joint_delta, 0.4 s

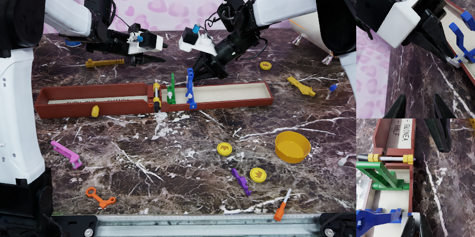R joints 24 133 98 -34 -45 -61, 411 15 50, -6 75 -66, 100 8 -1, 6. L joints -9 117 73 -3 58 93, 442 96 106, 23 -88 -40, -70 14 -71, 35. Camera -219 45 540, 70 1 -72, 0 -100 -2

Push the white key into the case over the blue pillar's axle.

R500500489516499500494 L500500500500500500499
